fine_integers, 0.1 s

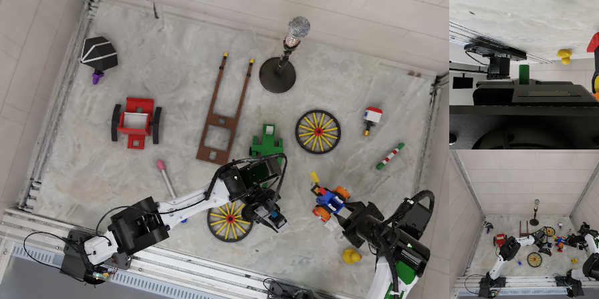R 279 -320 163, 27 44 -86, 87 -50 2, 32. L 197 -173 108, -57 -72 -40, 80 -60 -5, 13. Camera 236 -15 1139, 13 3 -99, 24 -97 0
27854,-31976,16342,-24275,-14144,-6796,3160,19703,-17294,10755,20449,10664,-13776,1275

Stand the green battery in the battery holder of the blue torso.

27859,-31977,16345,-24262,-14149,-6801,1918,25991,-19116,18992,17479,11531,-13950,16
